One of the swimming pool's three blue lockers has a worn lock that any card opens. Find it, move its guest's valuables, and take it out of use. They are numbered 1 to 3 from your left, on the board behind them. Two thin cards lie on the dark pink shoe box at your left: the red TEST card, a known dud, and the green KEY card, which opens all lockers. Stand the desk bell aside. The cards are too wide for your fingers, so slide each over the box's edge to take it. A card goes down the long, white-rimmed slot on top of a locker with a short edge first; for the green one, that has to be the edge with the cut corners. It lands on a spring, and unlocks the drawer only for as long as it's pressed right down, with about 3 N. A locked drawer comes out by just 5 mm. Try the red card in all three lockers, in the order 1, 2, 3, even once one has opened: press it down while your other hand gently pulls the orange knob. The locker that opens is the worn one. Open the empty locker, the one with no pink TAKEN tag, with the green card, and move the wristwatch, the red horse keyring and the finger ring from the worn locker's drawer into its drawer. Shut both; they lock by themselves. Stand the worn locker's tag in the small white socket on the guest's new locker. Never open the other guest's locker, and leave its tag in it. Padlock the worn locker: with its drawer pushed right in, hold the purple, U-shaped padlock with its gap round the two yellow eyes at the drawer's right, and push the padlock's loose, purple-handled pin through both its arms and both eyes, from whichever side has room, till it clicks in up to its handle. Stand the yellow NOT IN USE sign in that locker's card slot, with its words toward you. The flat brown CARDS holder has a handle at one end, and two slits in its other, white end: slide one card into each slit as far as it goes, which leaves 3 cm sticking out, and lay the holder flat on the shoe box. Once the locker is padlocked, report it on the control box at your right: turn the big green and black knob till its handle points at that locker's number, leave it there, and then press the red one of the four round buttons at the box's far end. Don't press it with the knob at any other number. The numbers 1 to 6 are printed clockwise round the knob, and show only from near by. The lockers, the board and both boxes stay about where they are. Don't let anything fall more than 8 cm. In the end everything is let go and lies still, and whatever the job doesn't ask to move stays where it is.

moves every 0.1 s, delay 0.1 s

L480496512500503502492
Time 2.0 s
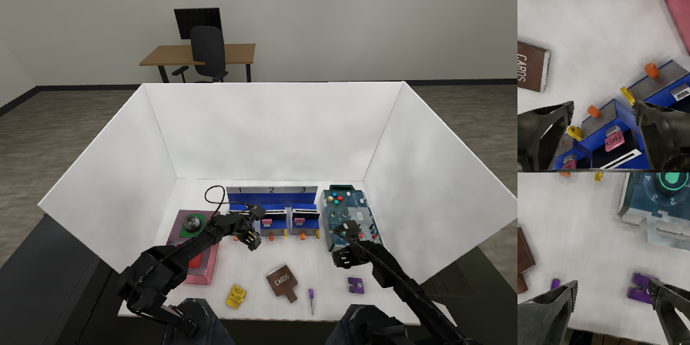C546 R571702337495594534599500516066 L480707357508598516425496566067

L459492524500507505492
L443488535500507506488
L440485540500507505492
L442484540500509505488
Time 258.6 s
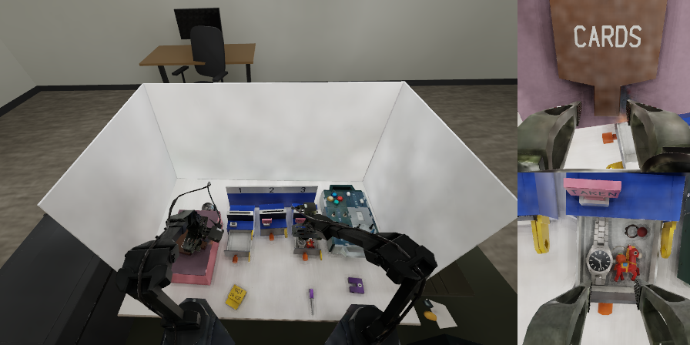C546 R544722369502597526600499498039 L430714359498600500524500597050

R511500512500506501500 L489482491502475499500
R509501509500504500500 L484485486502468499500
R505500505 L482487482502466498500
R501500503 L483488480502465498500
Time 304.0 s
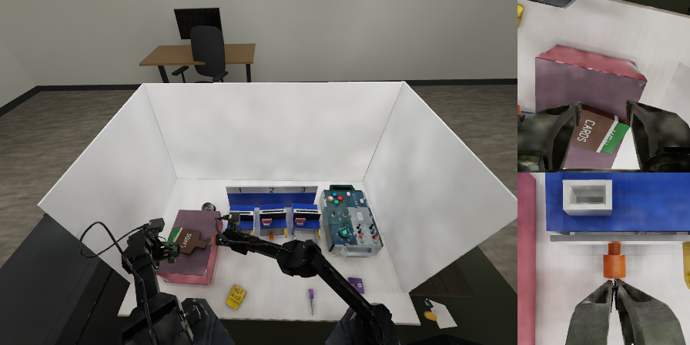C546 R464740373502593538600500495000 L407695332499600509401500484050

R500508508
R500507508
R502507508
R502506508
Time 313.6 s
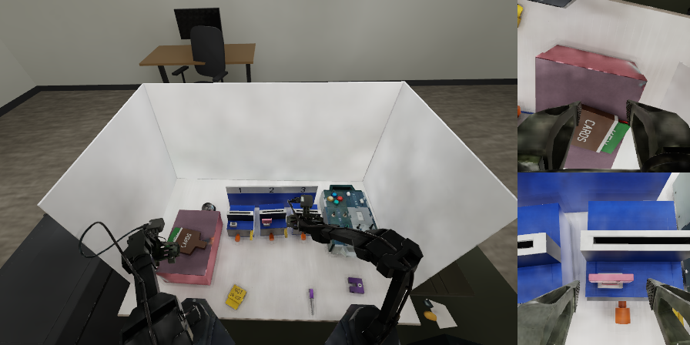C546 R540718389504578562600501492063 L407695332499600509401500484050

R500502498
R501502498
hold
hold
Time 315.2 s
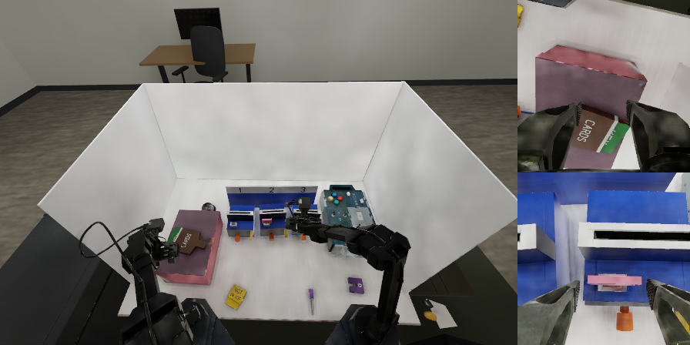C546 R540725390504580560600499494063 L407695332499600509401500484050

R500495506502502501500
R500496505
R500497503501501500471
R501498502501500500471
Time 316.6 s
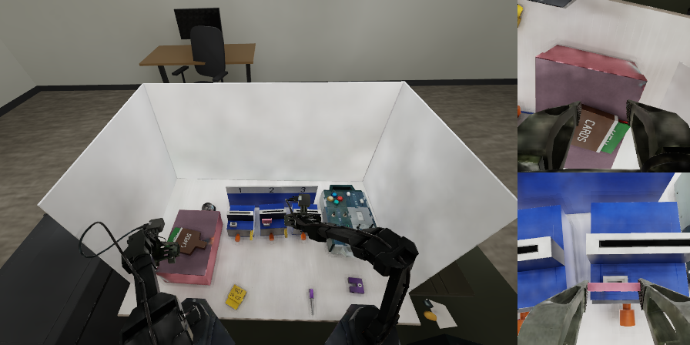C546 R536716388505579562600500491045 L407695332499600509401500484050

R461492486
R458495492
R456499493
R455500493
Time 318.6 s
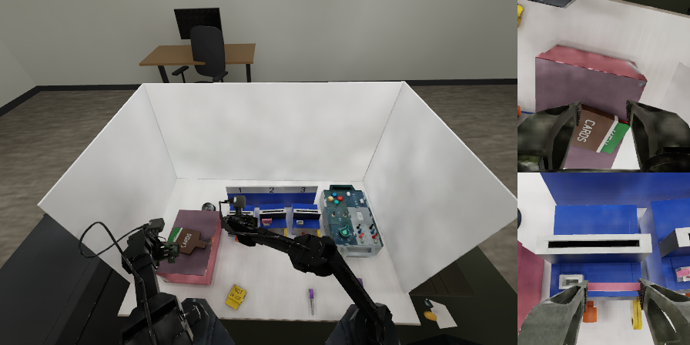C546 R471715388505579562600499494045 L407695332499600509401500484050

R477496504
R478496504
R480496502
R482494500
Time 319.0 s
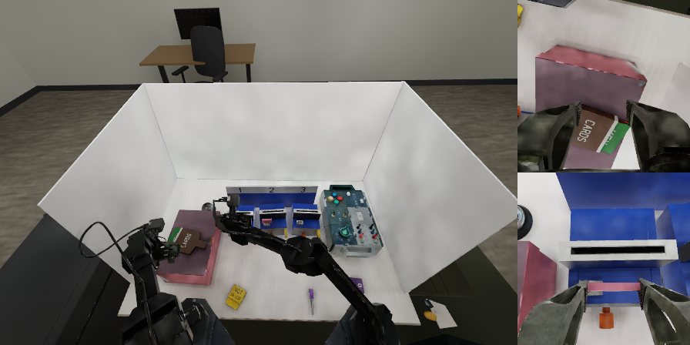C546 R466716390505579562600499494045 L407695332499600509401500484050

R486497499
R489498497
R490499496
R490498496
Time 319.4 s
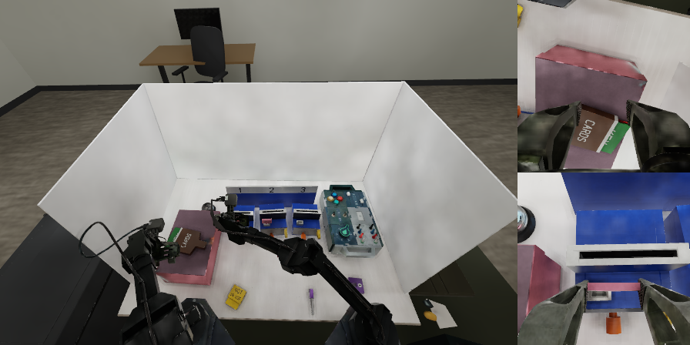C546 R464718392505579561600499493045 L407695332499600509401500484050

R490498497
R490498496
R491497496
R491494496
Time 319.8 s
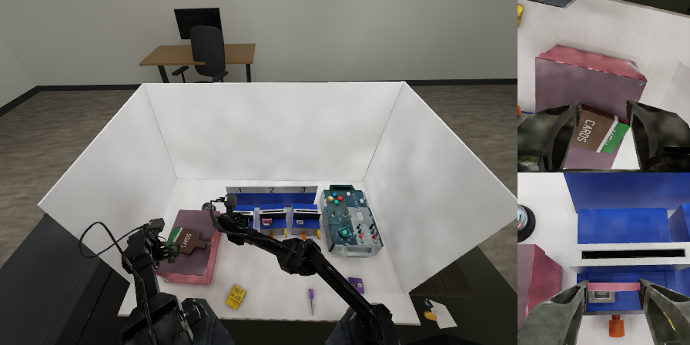C546 R463719392505579562600499493045 L407695332499600509401500484050

R492494495
R493495495
R493495495
R493494495
R494495495
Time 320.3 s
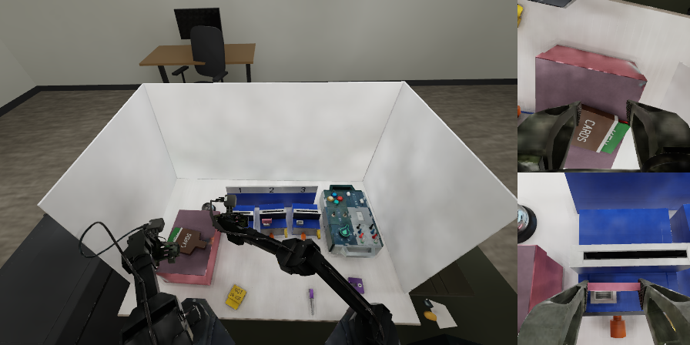C546 R462719392505579562600499494045 L407695332499600509401500484050

R495494497
R498496499
R500495501
R500496501
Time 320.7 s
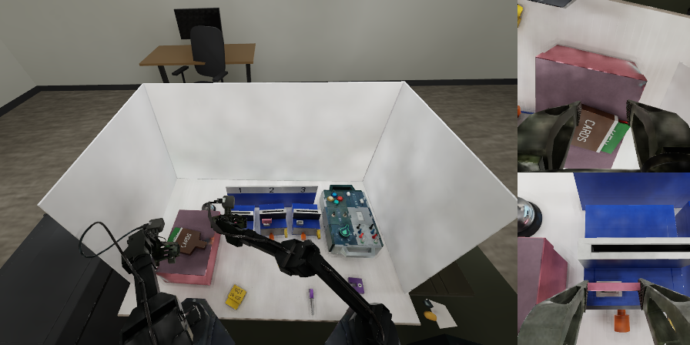C546 R461719391504578562600499495045 L407695332499600509401500484050

R500496502
R500496501
R501497502
R500497501
R501497502
R501498500
R500497501
R501498501
hold
R500497501
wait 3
R500500499498500500490
R498500498497499499490
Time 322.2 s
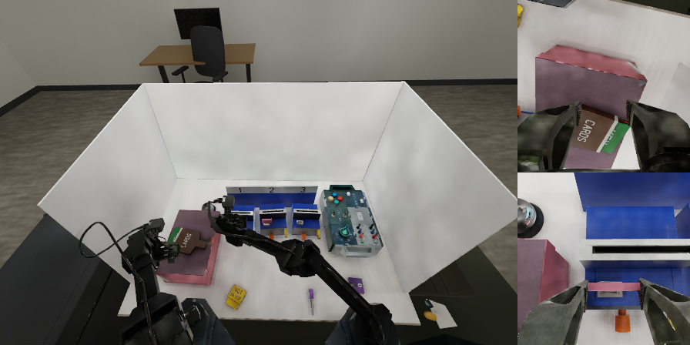C546 R461719390503579561600500495045 L407695332499600509401500484050

R498499499
hold
R501506500
R500507500
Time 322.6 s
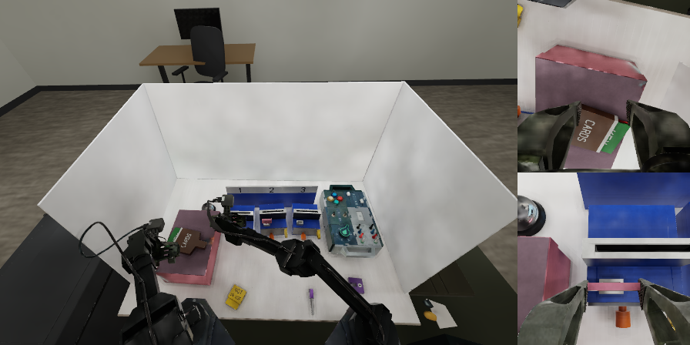C546 R460717390503580560600500496045 L407695332499600509401500484050

R500508500
R500509500
R500511500
R501512500
R501513500
R502514500
R502516500
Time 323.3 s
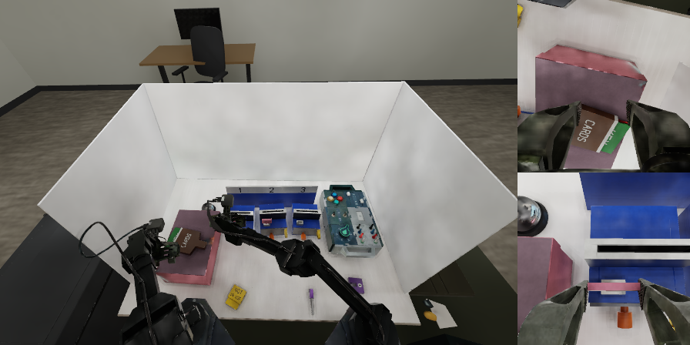C546 R460717390502579561600501496045 L407695332499600509401500484050

R503519501
R503520499
R504522499
R504523499
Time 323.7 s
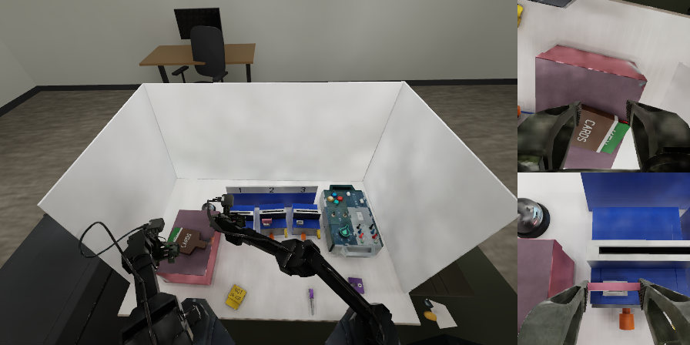C546 R459717391501579561600502496045 L407695332499600509401500484050

R504523499498501497490
R505523498498501497490
R505520499498501497490
R504518499
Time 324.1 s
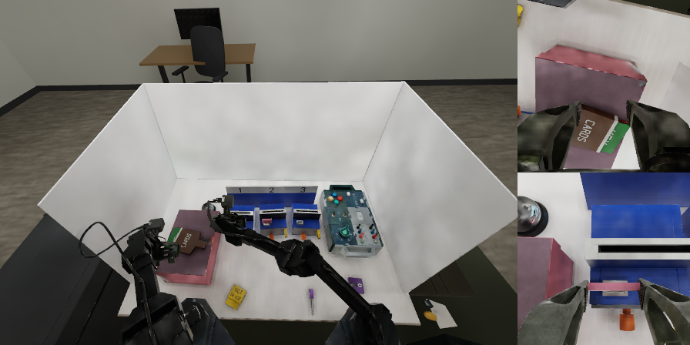C546 R459719390502579561600501496045 L407695332499600509401500484050

R503518499
R504518499
R502512499
R500506499
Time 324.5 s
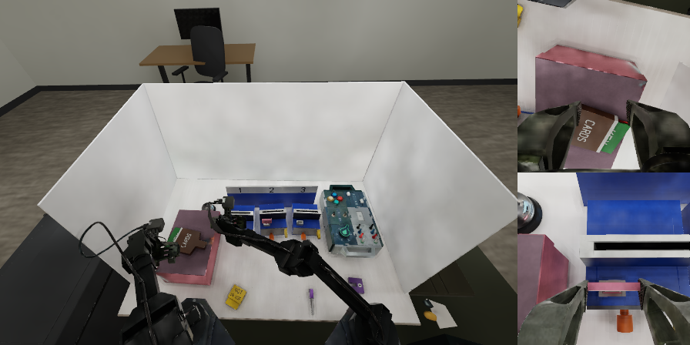C546 R460722390503580560600499495045 L407695332499600509401500484050

R499504499
hold
hold
hold
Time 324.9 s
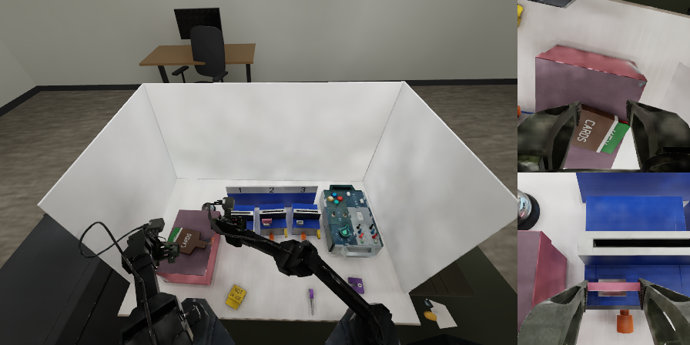C546 R460723390504580560600499495045 L407695332499600509401500484050

hold
R500499500501500500515
R500500500500500501515
R501500500500500500510
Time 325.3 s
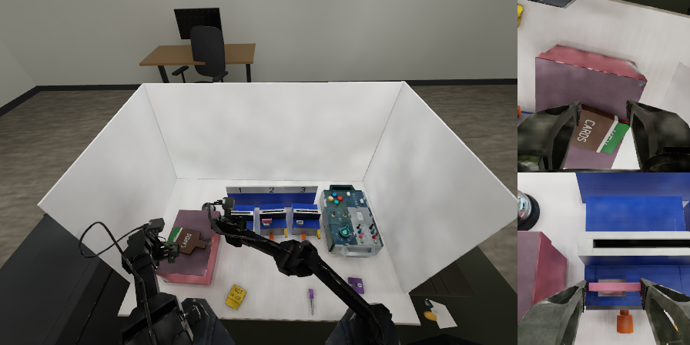C546 R460723391504580560600499495057 L407695332499600509401500484050

hold
hold
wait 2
R500491494
R500482489
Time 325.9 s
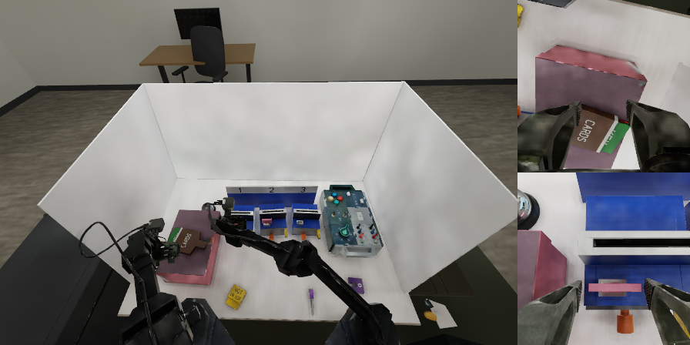C546 R461724390504580559600499495058 L407695332499600509401500484050

R499473486
R494464484
R507469469497492498500
R521476455492485493500
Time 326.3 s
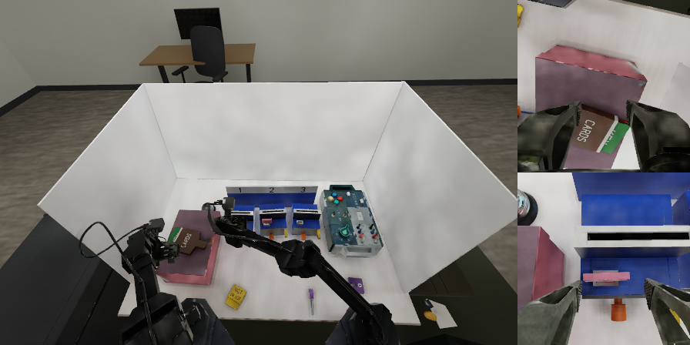C546 R463718385505581558600496496058 L407695332499600509401500484050

R532479450490481492508
R536483449490481493508
R543487456490484494505
R548491462490485495500
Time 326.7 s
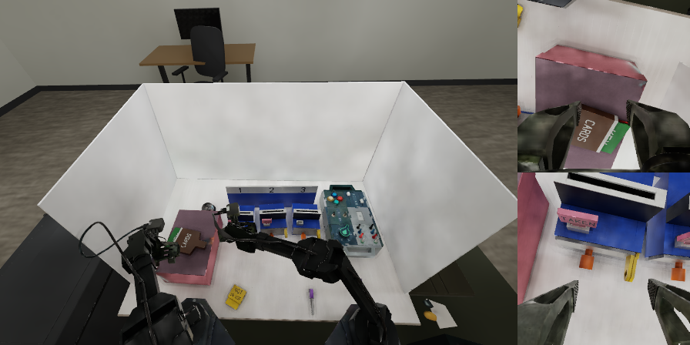C546 R476713368503588548597486520066 L407695332499600509401500484050

R555497471491489495500 L523506504500504498500
R560500480491492497500 L545511507499509497500
R563502484491494497500 L562514509497514496500
R562503485492495498500 L565516509495516495500
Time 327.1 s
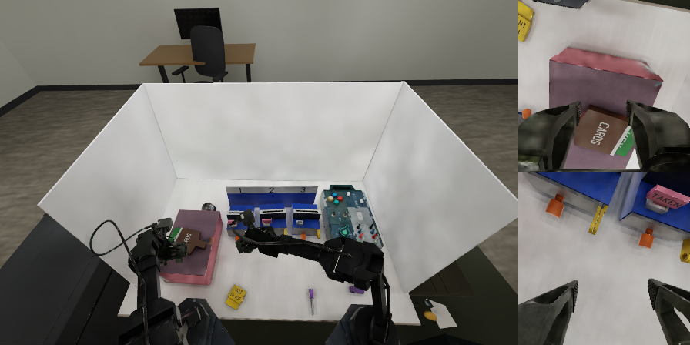C546 R496713359502592538593484534066 L419698333502600507400502492050

R561504483492496500500 L565517507493517496500
R560505483493497501500 L564518506492517496500
R561506484494500501500 L564518505490516498500
R560507483494501502500 L563517506490515499500
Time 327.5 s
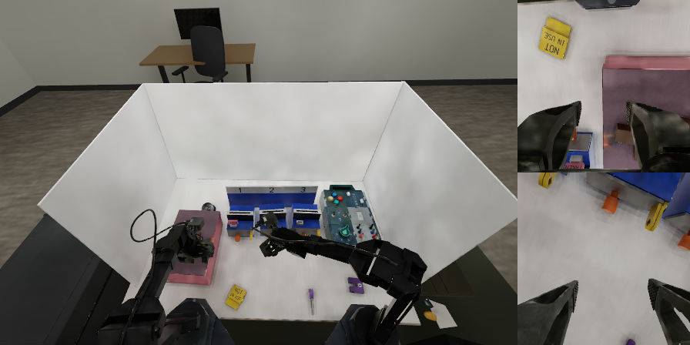C546 R515713354500595532591486539066 L439703335506600498401506509050

R561507482495502502500 L563515505491513501500
R561507483496503503500 L563514504492512502500
R560508483497505503500 L564515501494510502500
R560510482498507504500 L564515499495509502500
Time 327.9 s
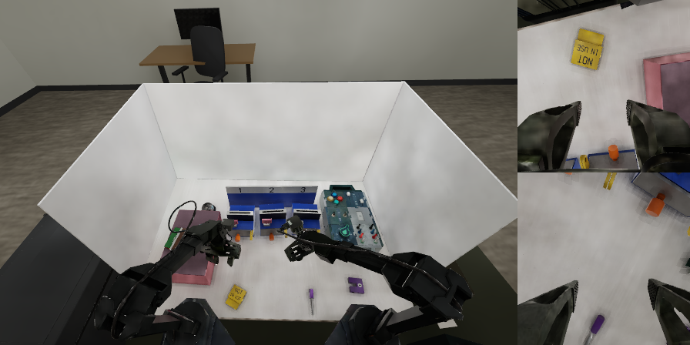C546 R539714348497596529592491538066 L464710335502599484403506525050

R560513480498510504500 L564515496496507502495
R559515480499512503500 L563515493497506503495
R558519479498514502500 L563514491498504503494
R557522478497515501500 L564514491499503502500
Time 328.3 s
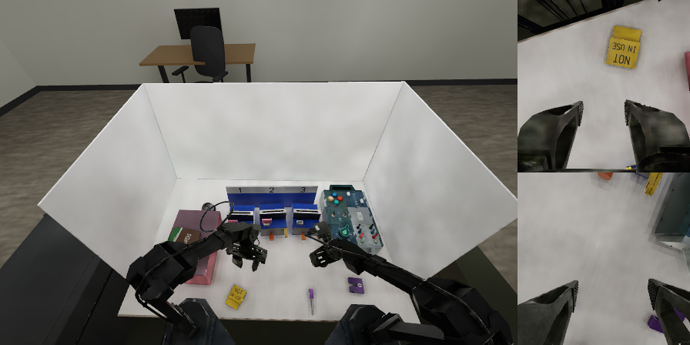C546 R560717342497595531596494526066 L486716332496598479405503531044

R556524477496518501500 L564514490500501501495
R555526477495520501500 L564514490
R551529478492521501500 L564514490502498499495
R548531478490521502500 L564513490502496499500
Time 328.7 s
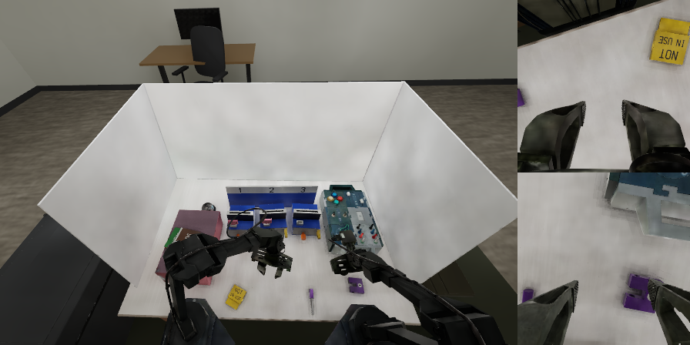C546 R581724335503596528600495504066 L507722327494597479405501530038

R536536481487516503500 L564512490503495498500
R525540485484512504500 L565512490503494497500
R514541490484506504500 L559515492502493497500
R510540496486504505500 L552518493501493498500
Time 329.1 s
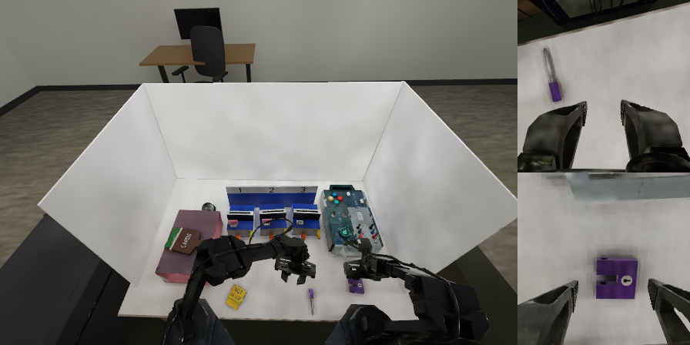C546 R592735330504599513599497490066 L528729323496598480403501522037

R505527498491502504500 L540521496500492499500
R502515498495502502500 L533522497500492500500
R499507498497501501500 L528523498500492500500
R499506498497500501500 L527522498500493500500
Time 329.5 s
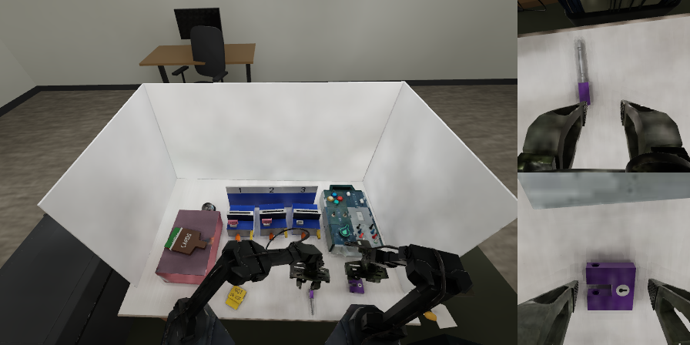C546 R593741331502600507599499488066 L539740321496598479401499512037

R499505497497500501500 L519511499501496499500
R498505496497501501500 L511500500
R498504497 L507493501
R499502499 L506492501
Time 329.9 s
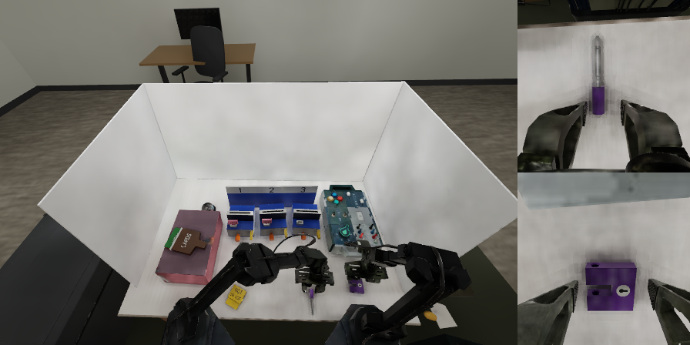C546 R593742330501600505599499488066 L543744320496598479400498508037

L505492502
L505493501
L504493501
L503494501
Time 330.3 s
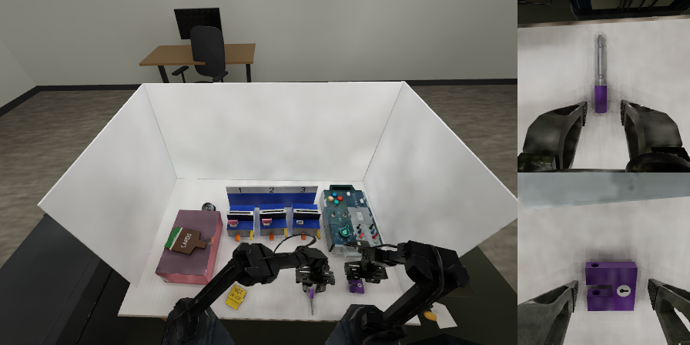C546 R593742330501600505599500487066 L544744320496598479400498508037

L502495501
L502495501
L501497500
hold
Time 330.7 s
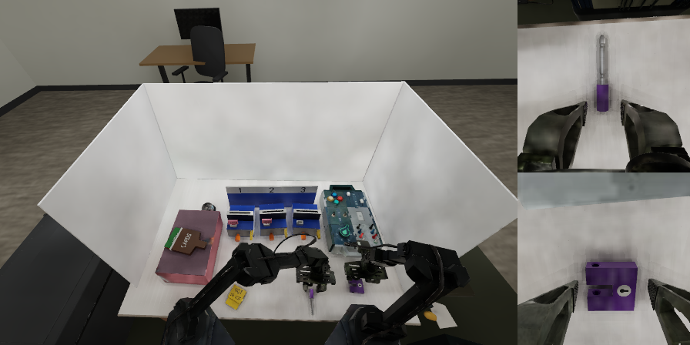C546 R593742330501600505599500487066 L544743320497598480400499508037

hold
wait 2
R500504500 L499503500
R499507500 L498505499499499500500
R499507500 L498508497
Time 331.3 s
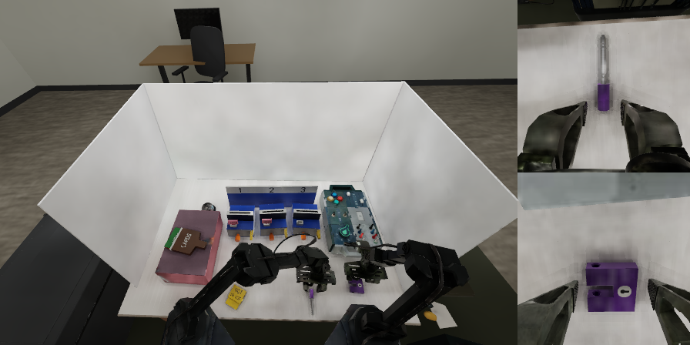C546 R593743330501600505599500488066 L545743320498598480400500508037

R499506500 L497510497
R500506499 L496513498
R500505499 L494516496
R500507499 L494518496
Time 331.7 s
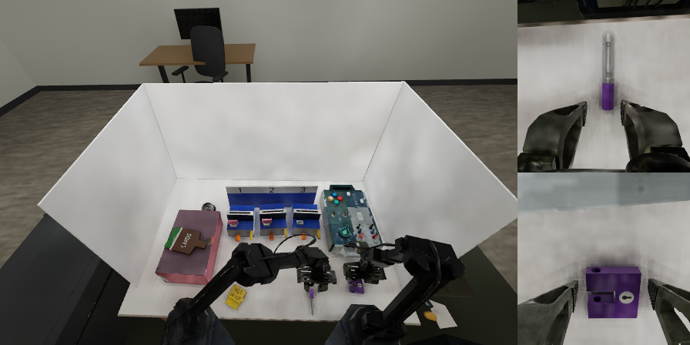C546 R593745330501600505599500487066 L546743320500598480400502507037

R500509500 L493517496499500503500
R500509500 L494516496499500503500
R501509501 L494515496499501503500
R501506501 L494513497
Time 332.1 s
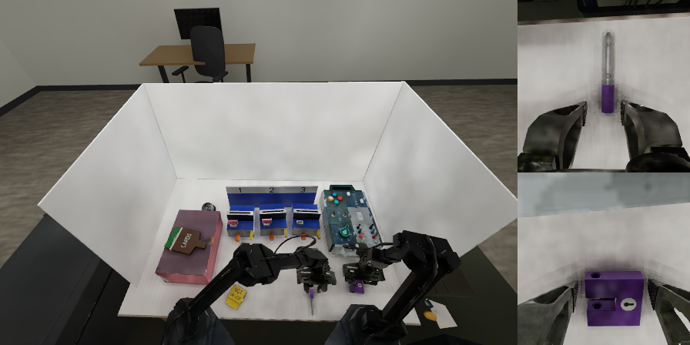C546 R593748330501600505599500487066 L545746320499598480400501507037

R501503500 L495511497
L495510498
L496510497
R500500499501499500476 L495510498499500502470
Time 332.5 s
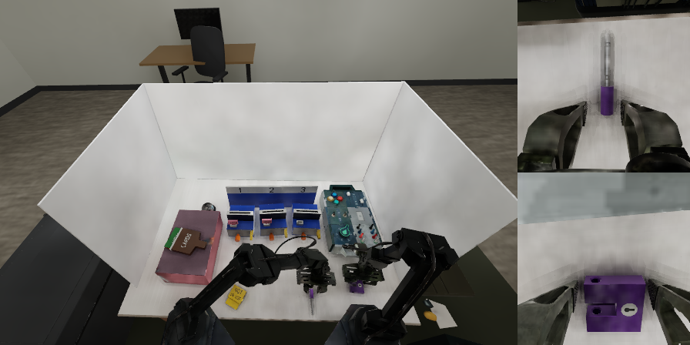C546 R593749330501600505599500487066 L545747320499598480400500507037

R500500499501499500476 L496507499499500501470
R500500498500500500487 L498503499499500501483
R500500498500500500489 L498503499499500501493
R500500498500500500489 L498503499499500500494
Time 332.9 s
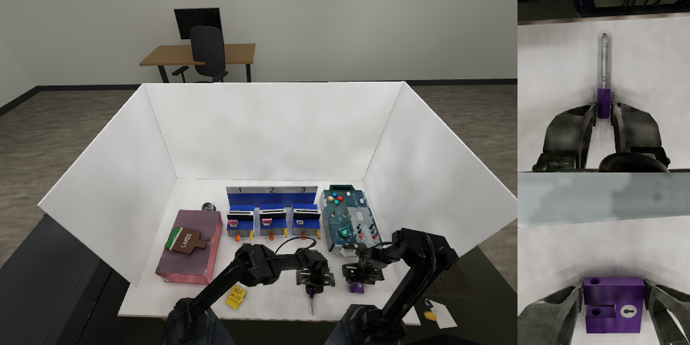C546 R593749331501600506599500488054 L545747320498598480400500508014

R500500498500500500489 L498503499500500500494
R498490499 L494493501
R496480499 L491483503
R495472500 L488473505
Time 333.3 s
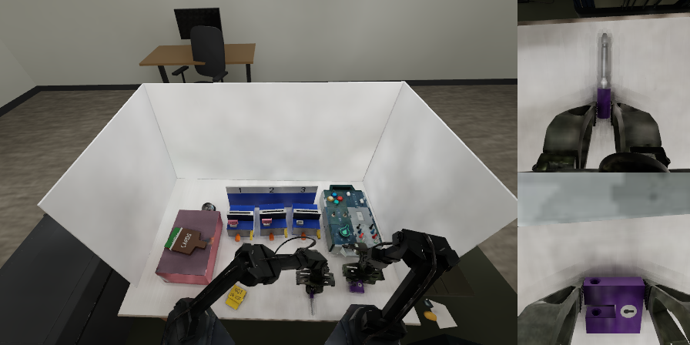C546 R593746331501600506599500487054 L543747319497598479400499508014

R493471498 L489465508
R495481499 L494472509
R497491499 L497482507
R498497500 L500489504
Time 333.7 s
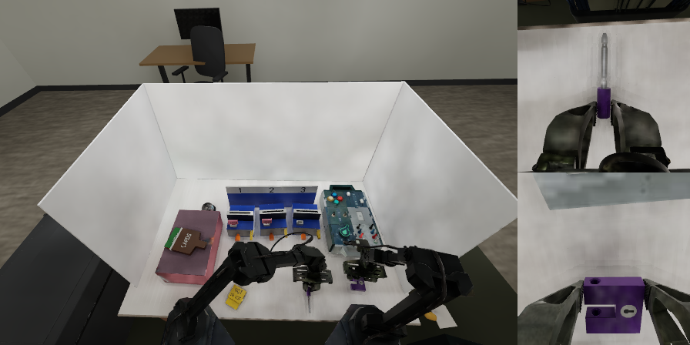C546 R591739330501600506599500488054 L540741320497598479400498508014

R499498500 L500490504
R499498501 L500490504
R499499501 L500491503
L501492503
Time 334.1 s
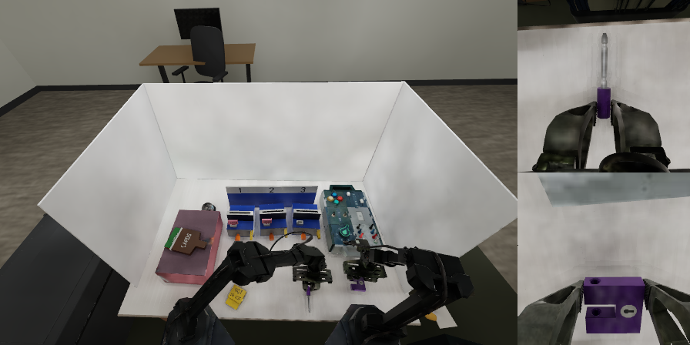C546 R591739330501600505599500488054 L540740321497598479400499508014

L501496502
L500498502
hold
hold
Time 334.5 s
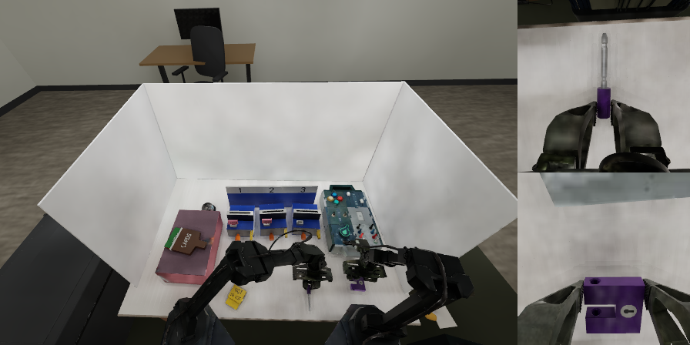C546 R591739330501600505599500488054 L541739321498598480400499508014

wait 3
R496496500505508501490 L493492508501489501490
R493492502511516501490 L487484516503478501490
R490490501514520502490 L483478524505472500490
R488490500515520502490 L482478527505471499490
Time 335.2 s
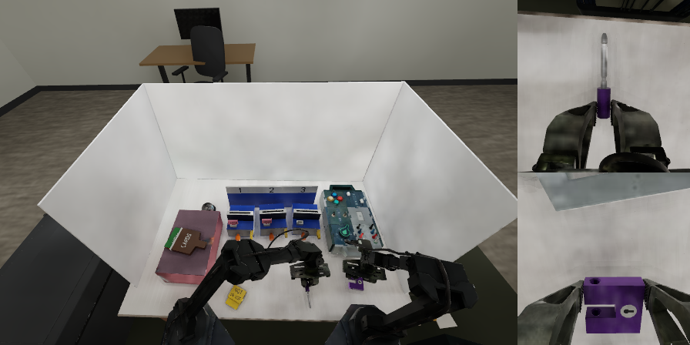C546 R589737331501599516596503473054 L537734326501598483401498487014

R488490500515520503490 L484481527505471499490
R488490500516519504490 L486483527505471498490
R488491500515519506490 L489488529504471498490
R488492501515520507490 L491490531504471497490
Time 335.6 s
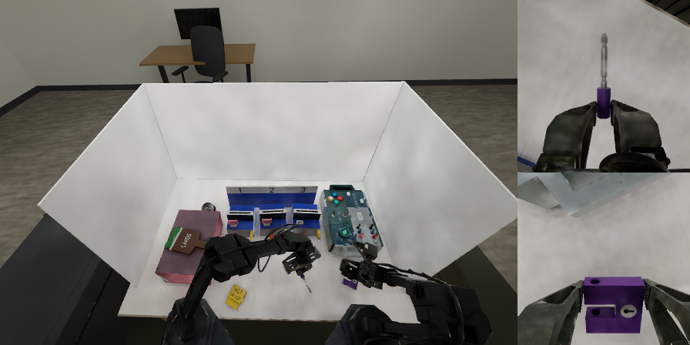C546 R584732332503594535586515452054 L533727335508599490413502451014

R487493504514520509490 L493494534504471497490
R487495506513520510490 L495497536504471497490
R487498509511520511490 L496499537503471497490
R487500511510519511490 L499498539503471496490
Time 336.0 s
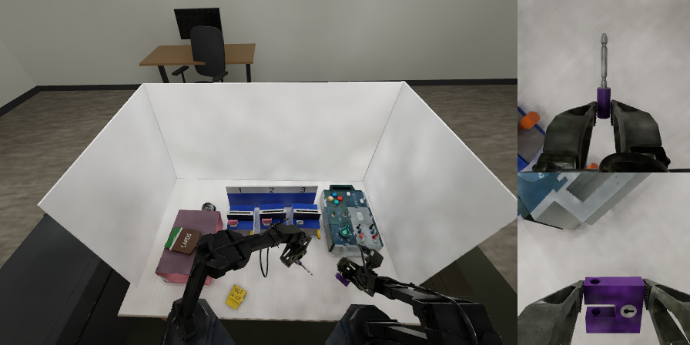C546 R580730335502587549571533437054 L530725346512599497433507426014

R486503513508519511490 L501498540503471495490
R485505514507519511490 L500501541503471495490
R485506516507520512490 L500504542503471494490
R486506520508520511490 L500505543502471494490
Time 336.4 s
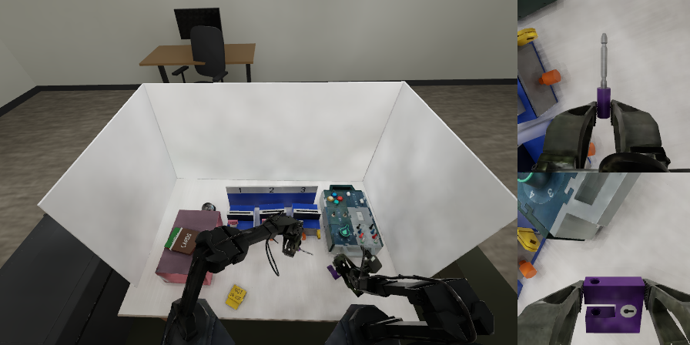C546 R574730340502582558546550427054 L530723359518598507466513407014

R485505523510520511490 L501512542502478495490
R485505523511519511490 L501519540501484497490
R485505524512519510490 L502525532501491498490
R485505524512518510490 L503528525500496499490
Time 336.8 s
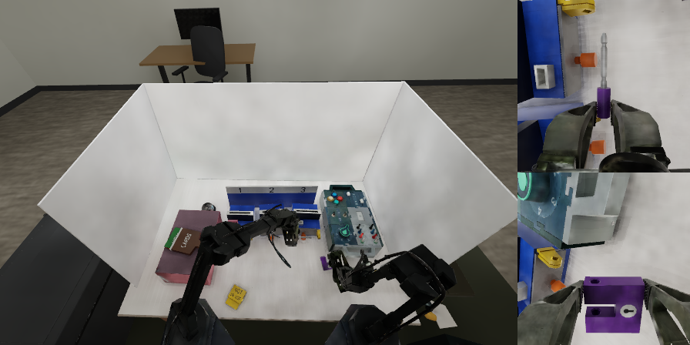C546 R568732347505575566517565426054 L531726373521597514491516402014

R488509529512516508490 L504527515
R492514532511513507490 L503525509
R499516532507508504490 L502518505
R503516530503502501490 L502511504
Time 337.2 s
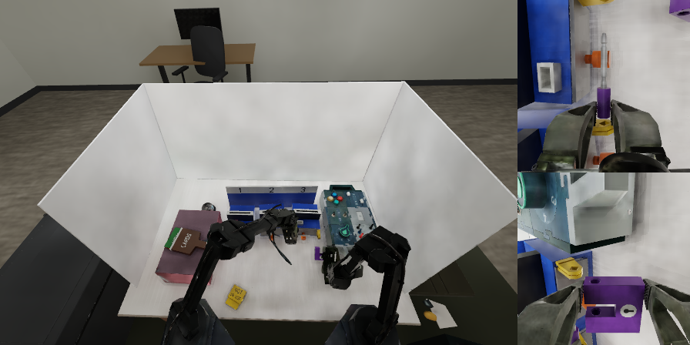C546 R563735358510565575494576435054 L531733377521597515494516402014

R507512526 L502507503
R508509522 L502506502
R504505513 L502506502
R503504505 L501506502
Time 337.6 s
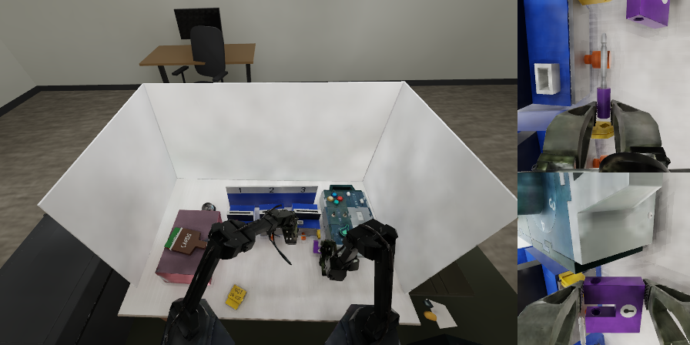C546 R565738366510565576493576436054 L531734378521597515494516402014

R503502502 L501504502
R503502501 L500503500
R503502501
R503501501
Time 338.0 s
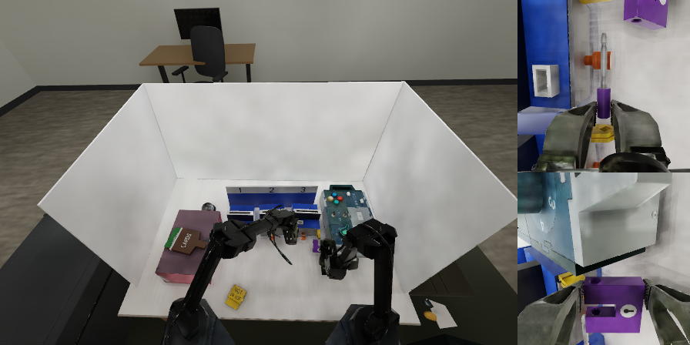C546 R565739366510565575493576435054 L532735378521597515494516401014

R504501501
hold
hold
hold
